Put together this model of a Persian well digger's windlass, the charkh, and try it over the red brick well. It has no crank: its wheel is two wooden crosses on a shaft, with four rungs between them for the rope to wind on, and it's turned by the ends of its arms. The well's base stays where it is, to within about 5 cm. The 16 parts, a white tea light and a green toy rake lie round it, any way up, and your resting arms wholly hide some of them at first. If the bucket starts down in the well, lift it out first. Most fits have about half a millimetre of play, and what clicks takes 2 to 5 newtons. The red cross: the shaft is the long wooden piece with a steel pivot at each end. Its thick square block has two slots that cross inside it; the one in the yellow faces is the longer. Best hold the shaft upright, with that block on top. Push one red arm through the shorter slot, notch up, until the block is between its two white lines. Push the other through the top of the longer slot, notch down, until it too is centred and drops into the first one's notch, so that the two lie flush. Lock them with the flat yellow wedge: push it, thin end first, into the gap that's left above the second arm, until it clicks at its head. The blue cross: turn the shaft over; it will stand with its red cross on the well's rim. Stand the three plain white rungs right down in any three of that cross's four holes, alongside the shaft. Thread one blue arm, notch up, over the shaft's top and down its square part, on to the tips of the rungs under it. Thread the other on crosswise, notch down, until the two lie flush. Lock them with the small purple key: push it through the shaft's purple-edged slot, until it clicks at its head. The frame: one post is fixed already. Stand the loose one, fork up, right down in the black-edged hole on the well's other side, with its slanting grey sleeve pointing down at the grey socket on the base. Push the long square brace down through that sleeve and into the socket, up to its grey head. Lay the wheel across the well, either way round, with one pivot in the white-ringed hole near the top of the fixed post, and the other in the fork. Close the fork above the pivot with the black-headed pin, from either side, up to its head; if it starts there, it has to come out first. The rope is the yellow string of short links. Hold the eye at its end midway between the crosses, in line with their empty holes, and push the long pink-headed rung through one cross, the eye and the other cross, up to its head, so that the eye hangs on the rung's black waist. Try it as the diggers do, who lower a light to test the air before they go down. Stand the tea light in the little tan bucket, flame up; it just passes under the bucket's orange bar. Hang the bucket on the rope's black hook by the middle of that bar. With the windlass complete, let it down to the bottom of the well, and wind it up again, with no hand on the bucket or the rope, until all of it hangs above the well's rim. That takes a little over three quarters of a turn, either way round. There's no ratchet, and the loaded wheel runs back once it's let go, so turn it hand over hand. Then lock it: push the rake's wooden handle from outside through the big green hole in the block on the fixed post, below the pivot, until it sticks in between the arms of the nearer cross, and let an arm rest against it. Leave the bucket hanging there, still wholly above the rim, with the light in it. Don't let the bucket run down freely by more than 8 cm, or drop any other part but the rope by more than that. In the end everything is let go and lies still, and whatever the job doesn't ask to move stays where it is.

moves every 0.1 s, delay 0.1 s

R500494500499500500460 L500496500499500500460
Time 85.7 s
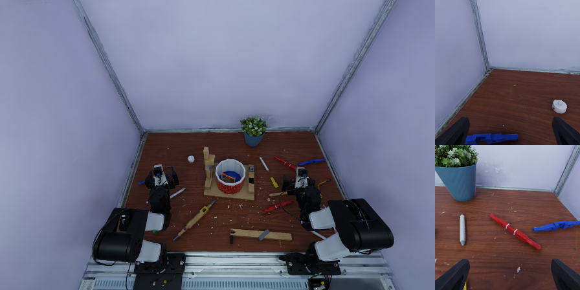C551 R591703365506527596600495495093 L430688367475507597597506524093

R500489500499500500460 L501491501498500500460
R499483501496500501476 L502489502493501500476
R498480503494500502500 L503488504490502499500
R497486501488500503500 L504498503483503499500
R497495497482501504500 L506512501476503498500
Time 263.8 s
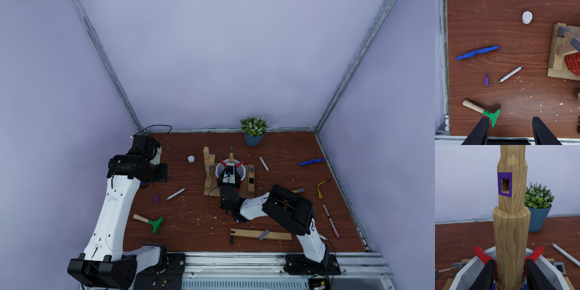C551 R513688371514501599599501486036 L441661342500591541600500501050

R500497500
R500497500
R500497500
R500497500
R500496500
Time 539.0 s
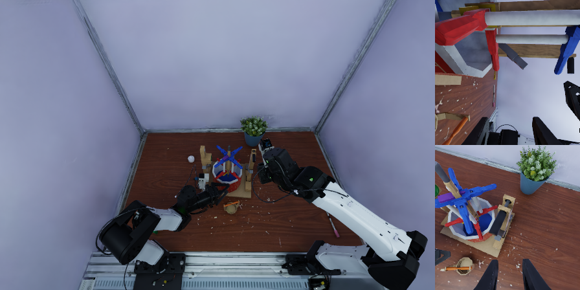C551 R541655350487568572597494523030 L509688341588512546510401506050

R495486502498527504500
R499491501499522502500
R502491501500518500500
R505493502502513499500
R507494503503510498500
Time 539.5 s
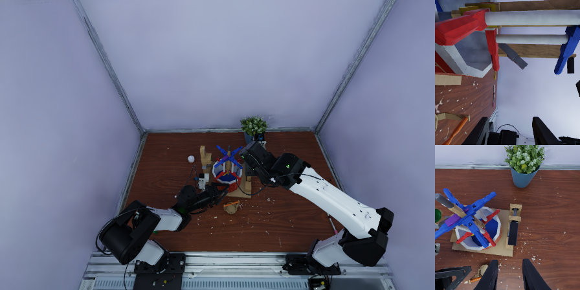C551 R534653352500572570600502498030 L509688341588512546510401506050

R507496504503507497500
R505495506503505497500
R503495507503505497500
R504494507504504497500
R505492505504504497500
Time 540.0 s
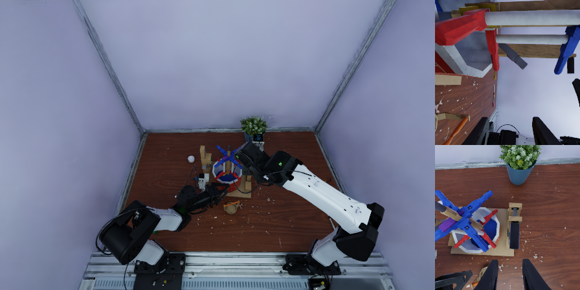C551 R533656353504573568600502492030 L509688341588512546510401506050

R506490504504503497500
R506489503504503498500
R506488502505502497500
R507488502504502497500
R507489502504502497500
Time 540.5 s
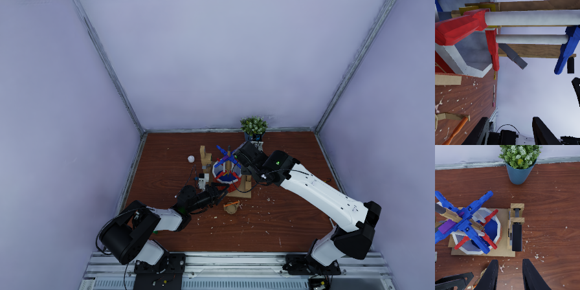C551 R533656354505573568600502491030 L509688341588512546510401506050

R506490502504502497500
R505495501503501498500
R503497500
R502499500
hold
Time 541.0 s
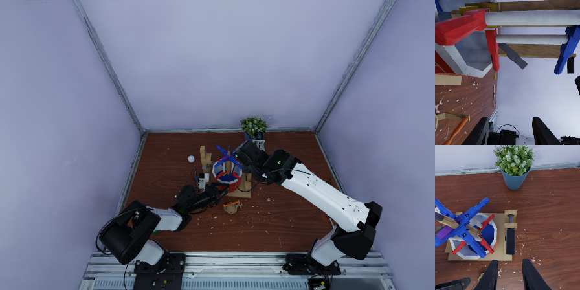C551 R534654354508570571599500489030 L509688341588512546510401506050

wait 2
R499503504
R499505509501500501500
R497506511
R498507512
R497507511
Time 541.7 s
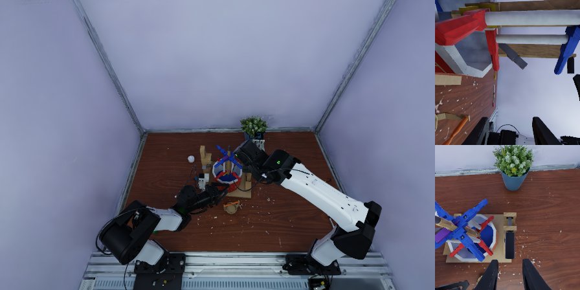C551 R535654356509570571599500489030 L509688341588512546510401506050

R497508510
R497509509
R497510508
R497511508499499501500
R496507506
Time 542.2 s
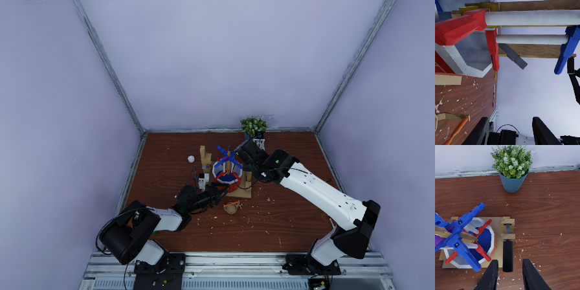C551 R536657359510569572599499488030 L509688341588512546510401506050

R495505505
R495505503
R495506502
R495506502
R495506502
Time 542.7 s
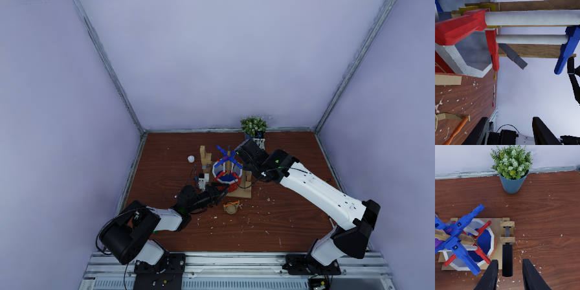C551 R536657359510569572599499488030 L509688341588512546510401506050

R496504502
R497504502
R497504501
R498504501
R499503500
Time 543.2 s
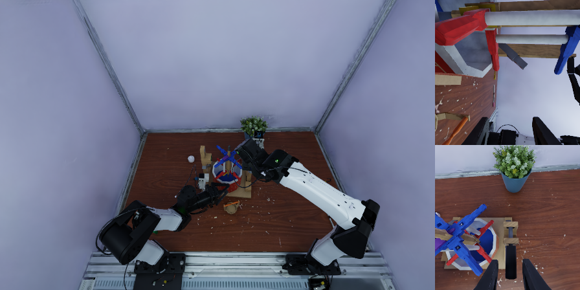C551 R535658360508569572599501489030 L509688341588512546510401506050

hold
hold
hold
R500499500500500499495
R500499500500500499495
R500499500500500500495
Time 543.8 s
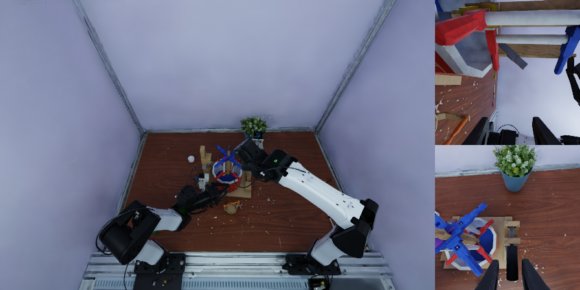C551 R535659360508570571599500489027 L509688341588512546510401506050

R500498499501500500495
R501498499501500500495
R501498499501500500495
R502498500501501500495
R501498500501500500495
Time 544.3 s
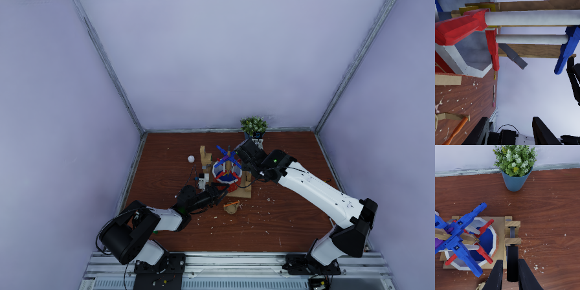C551 R535659360508570571599500489018 L509688341588512546510401506050

R501498500501501500495
R501498500501501500495
R502498500501501500495
R502498500501501500495
R502498500501501500495
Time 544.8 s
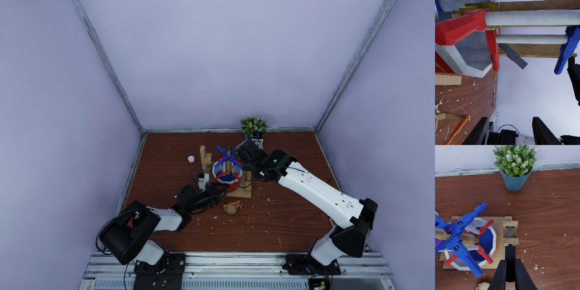C551 R535659360508570571599500489012 L509688341588512546510401506050

R501498500501500500495
R501498500500500500508
R501498500
R501498500
hold
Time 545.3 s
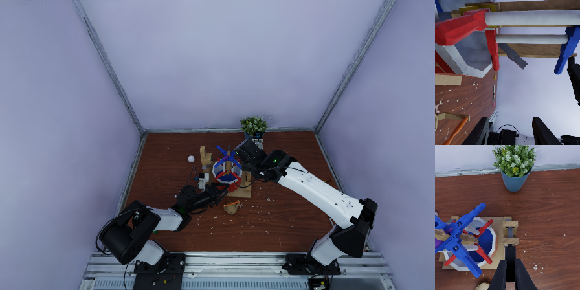C551 R535659360509570571599499489012 L509688341588512546510401506050

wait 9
R499499496
R500500491500501500500
R500500488
R499501487
R500501486
R499501483
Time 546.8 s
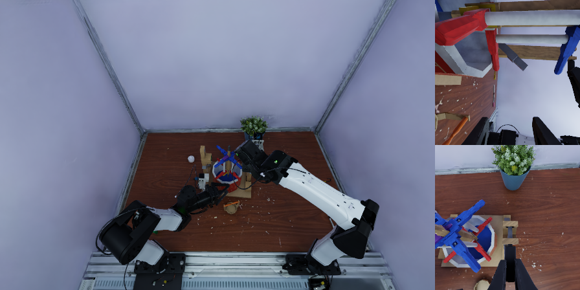C551 R535659358509570571599499489012 L509688341588512546510401506050

R500501484
R499501482
R499501482
R500501486
R500501488
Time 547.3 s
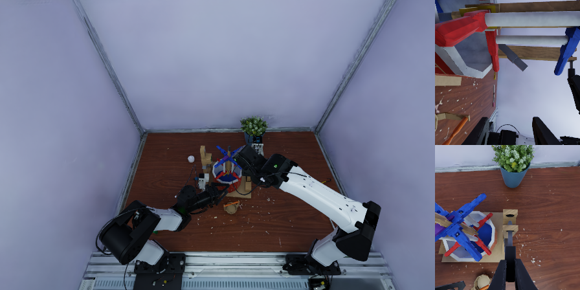C551 R535659354509570571599498489012 L509688341588512546510401506050

R499501488
R499501489501500500500
R500501492
R503504496
R503509499499502498500
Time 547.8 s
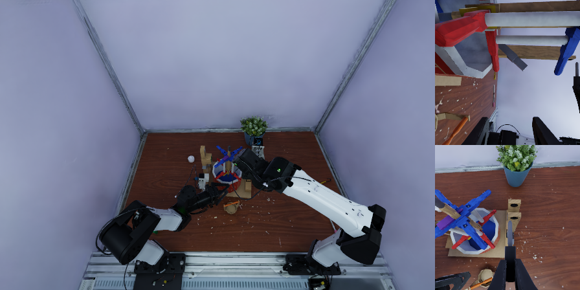C551 R534656350506569572600501490012 L509688341588512546510401506050

R502511499499502498500
R502511499499502498500
R502511499499502498500
R501508500
R500504500
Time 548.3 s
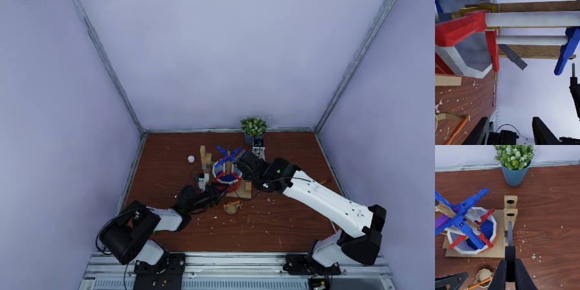C551 R534658350508570571599500489012 L509688341588512546510401506050

R499503501
R499502501
R499502501
R499502501
R498501501
R498501501
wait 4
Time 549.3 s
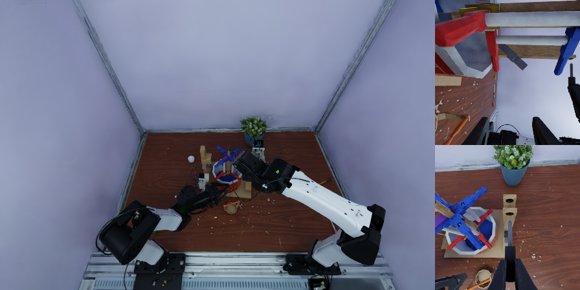C551 R534659350509570571599499489012 L509688341588512546510401506050

hold
hold
hold
R499500491500500500490 L498492501500499500481
R497500482 L495484502500498500481
R505501476496498501489 L484475507501495499490
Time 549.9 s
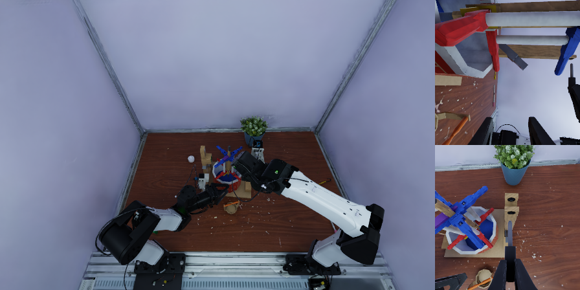C551 R533659349508569572599500489012 L508687341588512546511401506037

R517502475492498502489 L476469512502492497500
R522501481492499502489 L478479513500493498500
R527499485489496506490 L476485513499493498500
R531501489485493507490 L473486514499493497500
R528504491485492506490 L474485513500494496500
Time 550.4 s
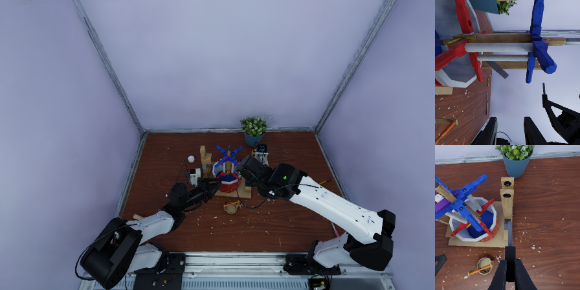C551 R537658344504573568600503491012 L500678345583507555507400503032

R526500490485486508490 L476481516503493495500
R526500489485480509490 L479480520504492495500
R527497493487475511490 L489482521503494496500
R523493495490471512490 L501483521504497497500
R510493499493467512490 L506487515503499498500
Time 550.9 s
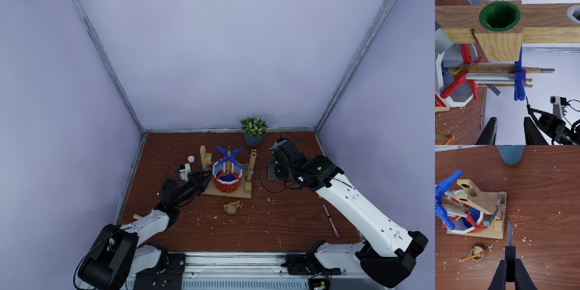C551 R553657345490582556599513498012 L491673352577503563502400502032

R502494503495464511490 L504491509
R494496512496463512490 L501492504
R489496519497463513490 L501491503
R484502525496465515490 L501492503
R482506526495467516490 L501493502
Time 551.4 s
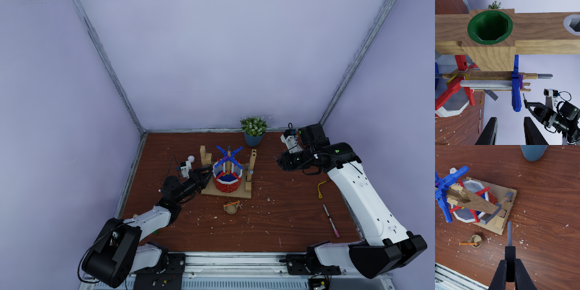C551 R560658354466584543594525525012 L492672355577502564502400501032

R483502516497474514490 L501496501
R483504515497477516490
R483505516497479517490
R485505518496482517490
R486509517495484516490
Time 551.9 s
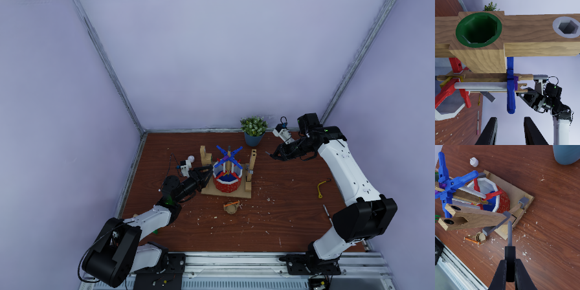C551 R557664366448581526581538544012 L492670355577500564501400500032

R486507510496486516490
R487502507497488516490
R488499505498490515490
R489496503498492513490
R490495501498493512490
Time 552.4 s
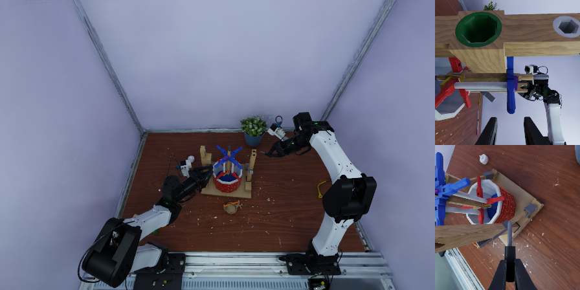C551 R554672374437576515571549550012 L492670355577500564501400500032

R492495500498494511490
R493495499498495510490
R494496499497496510490
R494496500497496510490
R494496500497496510490
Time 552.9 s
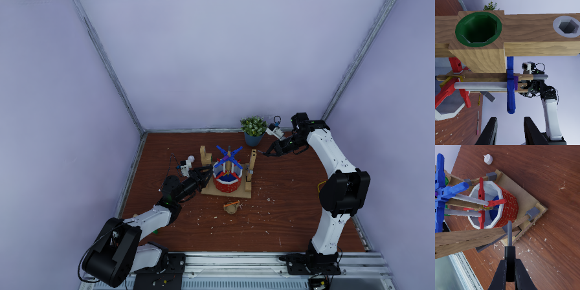C551 R553674376433574511567553552012 L492670355577500564501400500032

R494495498498497509490
R495493496498497508490
R495490495499497508490
R495490495499497508490
R495491494499498508490
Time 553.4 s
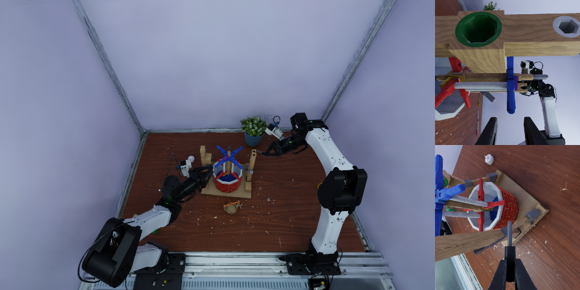C551 R553675377432573510566554552012 L492670355577500564501400500032

R496491495498498507490
R496492495498498506490
R497493496499498505490
R497496497499499504490
R498499498
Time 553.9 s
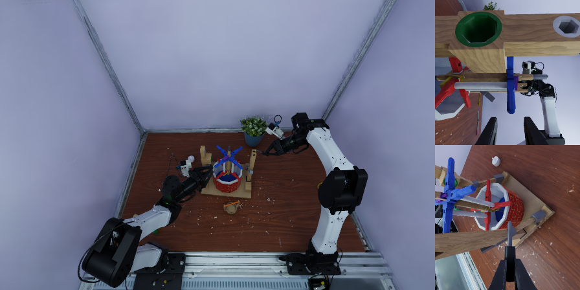C551 R552673376428569508562558553012 L492670355577500564501400500032

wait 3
R501502500
R501502500
R501502500
R501502500
hold
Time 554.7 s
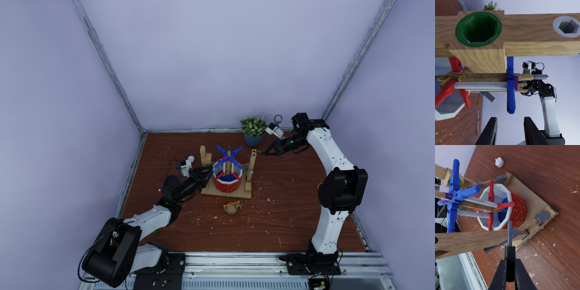C551 R551673376427568507560560553012 L492670355577500564501400500032

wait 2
L505499506
L510499510
L511499511500499499500
L509499510
L507498509
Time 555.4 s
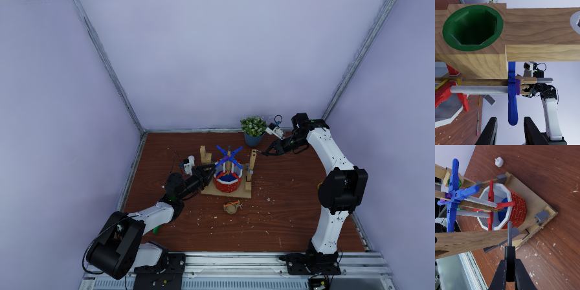C551 R551673376427568507560560553012 L495671358577501563501400501032

L506495509
L504495506
L504495505
L504497505
L506497506
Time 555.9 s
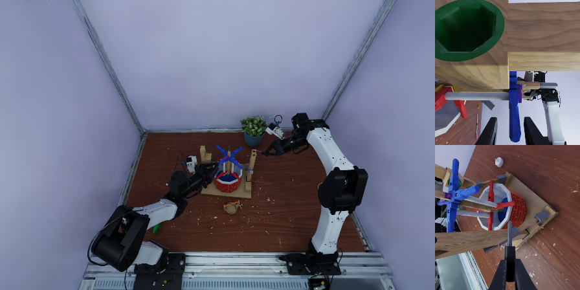C551 R551673376427568507560560553012 L498671360577501564501400501032

L505497505501500499500
L502496504
L500496502
L499498501
hold
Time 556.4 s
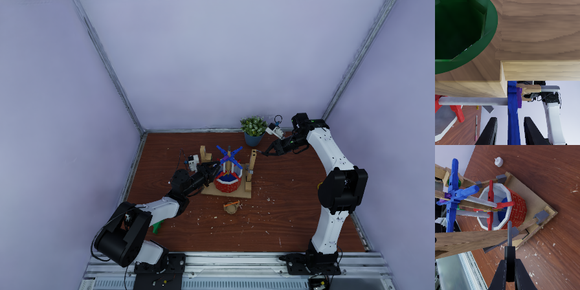C551 R552673376427568507561560553012 L500671362577501564501400500032

hold
hold
hold
hold
hold
hold
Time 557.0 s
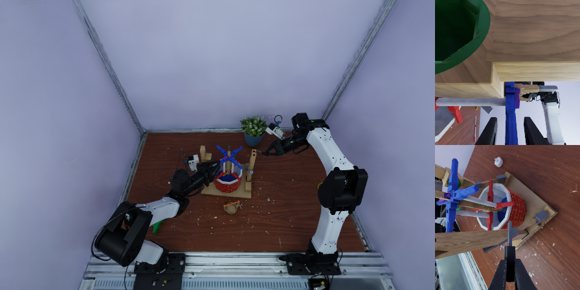C551 R552673376427568507561560553012 L500670362577500564500400499032

L500501499500500500469
L500501499500500500469
L500501500500500500488
L500501500500500500491
L500501499500500500491
